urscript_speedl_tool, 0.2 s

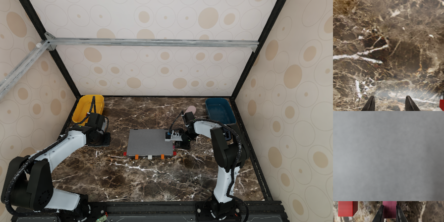R 75 848 454, -47 88 -1, -1 0 100, 15. L -317 782 440, -2 93 38, 100 0 6, 35. Camera 875, 2 76 65, 100 -2 0

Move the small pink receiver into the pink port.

speedl(in_tool([-0.036, -0.001, -0.018, -0.01, 0.02, -0.02]), a=5) # right
rq_move(255) # right
speedl(in_tool([0.025, -0.056, -0.042, 0.00, 0.01, 0.01]), a=5) # left
rq_move(156) # left
